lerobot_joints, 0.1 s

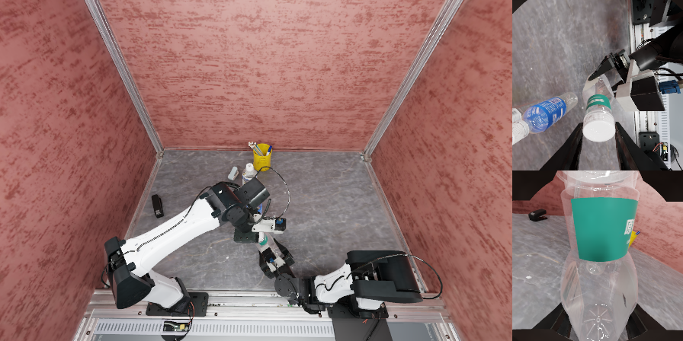R joints 85 96 19 54 58 0, 170 -3 97, 89 42 -19, 46 -82 34, 57. L joints -51 83 84 -73 9 42, 166 45 214, 6 -34 -94, -99 9 -9, 39. Camera -118 51 875, 64 -1 -77, 1 -100 2
{"right_j1.pos": 85.5, "right_j2.pos": 95.9, "right_j3.pos": 19.2, "right_j4.pos": 54.0, "right_j5.pos": 58.4, "right_j6.pos": 0.1, "right_grip.pos": 63, "left_j1.pos": -51.1, "left_j2.pos": 83.4, "left_j3.pos": 84.3, "left_j4.pos": -72.9, "left_j5.pos": 9.2, "left_j6.pos": 41.8, "left_grip.pos": 43}

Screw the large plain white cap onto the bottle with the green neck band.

{"right_j1.pos": 85.6, "right_j2.pos": 95.8, "right_j3.pos": 19.7, "right_j4.pos": 52.8, "right_j5.pos": 59.2, "right_j6.pos": 0.6, "right_grip.pos": 18, "left_j1.pos": -51.1, "left_j2.pos": 83.4, "left_j3.pos": 84.2, "left_j4.pos": -73.0, "left_j5.pos": 9.4, "left_j6.pos": 39.5, "left_grip.pos": 0}
